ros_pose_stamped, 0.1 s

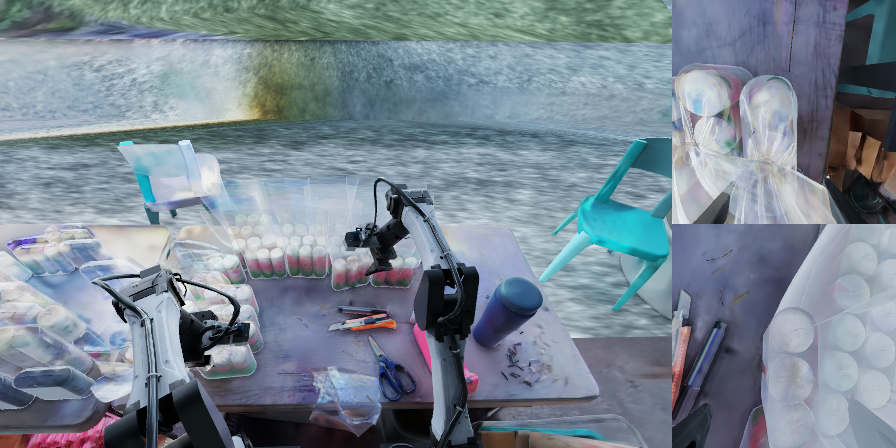R 468 -66 136, 0 55 -83, 95 25 17, 92. L 212 283 149, 4 -19 -98, -100 -5 -3, 54. Camera -59 35 844, 68 -3 -73, -3 -100 2
right_pose: {position: {x: 0.4682, y: -0.0664, z: 0.1357}, orientation: {x: -0.565, y: -0.773, z: -0.234, w: 0.168}}
right_gripper: {position: 0.0918}
left_pose: {position: {x: 0.2121, y: 0.2832, z: 0.1493}, orientation: {x: 0.720, y: -0.687, z: 0.082, w: 0.054}}
left_gripper: {position: 0.0536}

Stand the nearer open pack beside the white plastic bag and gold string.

right_pose: {position: {x: 0.4642, y: -0.0628, z: 0.1197}, orientation: {x: -0.570, y: -0.771, z: -0.220, w: 0.177}}
left_pose: {position: {x: 0.2279, y: 0.2809, z: 0.2137}, orientation: {x: 0.722, y: -0.679, z: 0.132, w: -0.004}}
left_gripper: {position: 0.0672}
